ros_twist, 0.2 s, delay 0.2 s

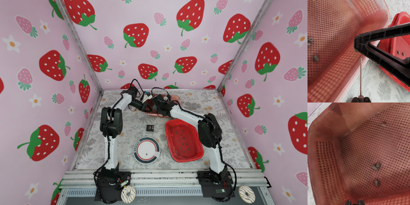R 449 25 121, 67 14 -72, -36 -79 -49, 6. L 421 84 119, -6 -80 -59, -67 -41 62, 4. Camera -124 63 878, 63 0 -77, -1 -100 0

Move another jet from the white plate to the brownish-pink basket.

right_twist: {linear: {x: -0.001, y: -0.001, z: -0.002}, angular: {x: 0.02, y: -0.01, z: 0.01}}
right_gripper: {position: 0.001}
left_twist: {linear: {x: 0.000, y: 0.000, z: 0.000}, angular: {x: 0.00, y: 0.00, z: 0.00}}
left_gripper: {position: 0.000}
